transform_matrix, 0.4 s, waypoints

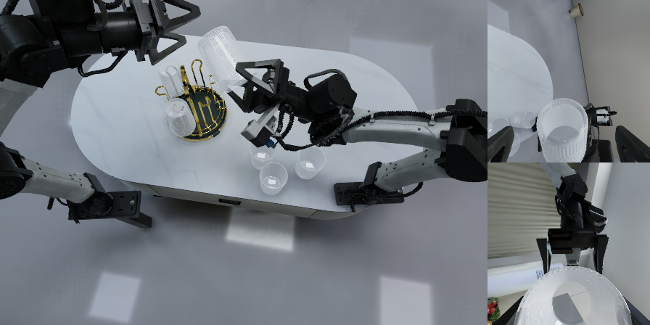R 138 -16 409, 12 88 46, -23 -42 88, 77. L 205 64 469, 37 -87 -31, -25 -42 87, 93. Camera -196 -29 854, 35 0 -94, -4 -100 -2
right matrix: -0.966 -0.228 0.123 0.138 0.212 -0.423 0.881 -0.016 -0.149 0.877 0.457 0.409; gripper: 0.077
left matrix: 0.894 -0.252 0.370 0.205 0.243 -0.419 -0.875 0.064 0.376 0.872 -0.313 0.469; gripper: 0.093

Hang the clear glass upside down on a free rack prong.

right matrix: -0.965 -0.228 0.129 0.138 0.216 -0.413 0.885 -0.015 -0.148 0.882 0.448 0.408; gripper: 0.070
left matrix: 0.896 -0.252 0.365 0.205 0.236 -0.424 -0.874 0.037 0.375 0.870 -0.321 0.452; gripper: 0.094
